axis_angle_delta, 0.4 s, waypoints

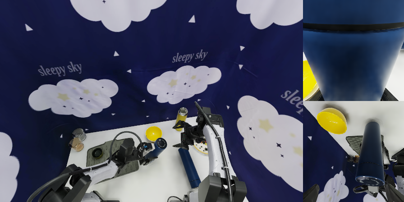R 278 -161 250, 19 67 -72, -98 8 -18, 92. L 249 -49 122, 30 -88 -37, -95 -28 -10, 65. Camera -59 -38 865, 70 0 -72, 0 -100 0

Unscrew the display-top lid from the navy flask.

right position: 0.2 2.8 1.8; rotation: 0.21 0.96 -0.20 1.6
left position: 4.0 2.5 4.0; rotation: 0.49 -0.72 0.49 20.7; gripper: 2.4
